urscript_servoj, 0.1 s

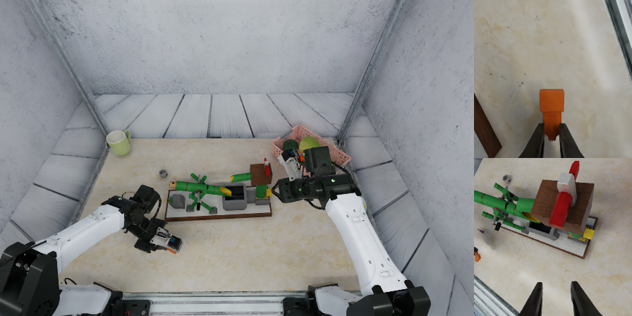R joints 8 70 69 -55 -25 -2, 290 -194 239, 45 48 -75, 39 -87 -32, 28. L joints -20 78 46 -55 20 92, 183 173 74, -7 -35 -94, -92 37 -7, 17. Camera -127 -64 881, 65 0 -76, -1 -100 0
servoj([0.1443, 1.2140, 1.1967, -0.9554, -0.4325, -0.0381]) # right
rq_move(177) # right
servoj([-0.3546, 1.3546, 0.8011, -0.9539, 0.3532, 1.5975]) # left
rq_move(209) # left

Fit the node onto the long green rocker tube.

servoj([0.2532, 1.3339, 1.3168, -0.9922, -0.4726, 0.1126]) # right
servoj([-0.3166, 1.3215, 0.8566, -0.9353, 0.4585, 1.4815]) # left
rq_move(255) # left
